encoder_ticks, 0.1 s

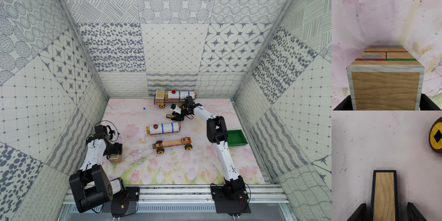R joints 18 152 127 -35 -43 -51, 535 -10 16, 14 76 -64, 98 -17 0, 50. L joints 21 72 46 -54 2 16, 216 378 74, 16 1 -99, 7 -100 0, 80. Camera -112 59 894, 63 -1 -78, -1 -100 0
2250,3777,3489,1649,1558,1469,50,2284,2865,2568,1436,2066,2229,80

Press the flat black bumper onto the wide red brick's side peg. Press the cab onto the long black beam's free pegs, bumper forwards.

2256,3783,3504,1641,1566,1473,49,2287,2874,2556,1465,2072,2236,81
